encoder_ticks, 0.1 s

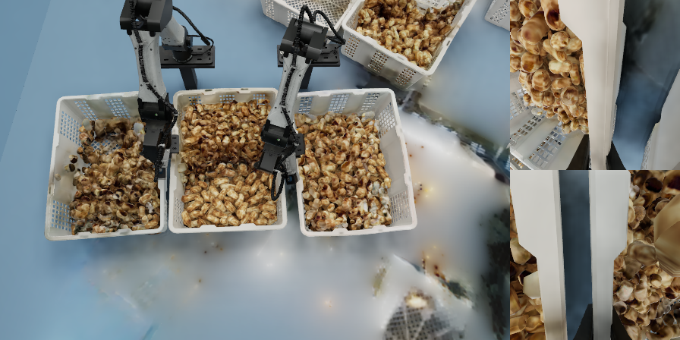R joints -6 110 54 -20 8 -11, 351 -269 153, 23 -16 -96, 5 -98 17, 12. L joints -19 127 81 -57 -22 -25, 339 156 155, -8 43 -90, 3 -90 -43, 13. Camera 760 9 1292, -31 1 -95, 2 100 1
1984,3296,2658,1825,2136,1927,12,1827,3498,2965,1401,1798,1764,13

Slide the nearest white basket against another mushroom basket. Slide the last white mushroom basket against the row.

1987,3249,2642,1747,2129,1979,0,1753,3463,2994,1334,1855,1743,0
